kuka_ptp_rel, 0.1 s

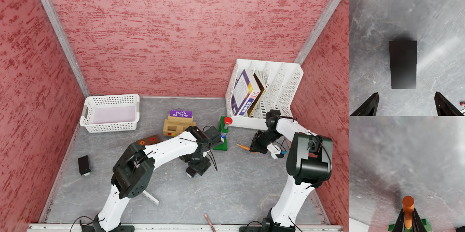R joints -10 114 79 -53 -15 107, 375 -334 36, 10 23 -97, -89 45 2, 12. L joints -54 120 101 -66 -1 -12, 256 -33 82, 6 -5 -100, -66 -75 0, 77. Camera -128 71 884, 64 -2 -77, 0 -100 2

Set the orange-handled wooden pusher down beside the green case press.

R: PTP_REL {A1 0.05, A2 0.35, A3 -0.02, A4 0.41, A5 0.04, A6 0.36}
R: GRIP(0.0)
L: GRIP(77.8)
